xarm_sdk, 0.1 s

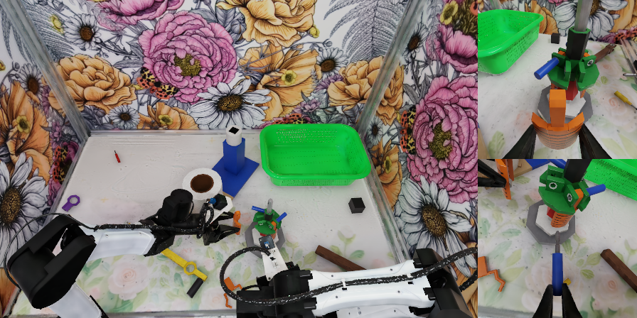R 120 -155 137, 70 -4 -71, 20 -95 25, 10. L 259 -43 118, 21 -91 -36, -97 -24 5, 43. Camera -145 -50 876, 65 -1 -76, -2 -100 0
right.set_servo_cartesian([119.8, -155.1, 136.5, 160.6, -40.8, 25.2])
right.set_gripper_position(91)
left.set_servo_cartesian([258.7, -43.4, 117.9, 172.5, -68.7, -69.1])
left.set_gripper_position(397)

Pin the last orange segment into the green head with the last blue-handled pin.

right.set_servo_cartesian([135.5, -135.8, 147.0, 161.9, -44.6, 26.3])
right.set_gripper_position(0)
left.set_servo_cartesian([255.1, -54.2, 112.4, 182.4, -72.6, -79.9])
left.set_gripper_position(0)
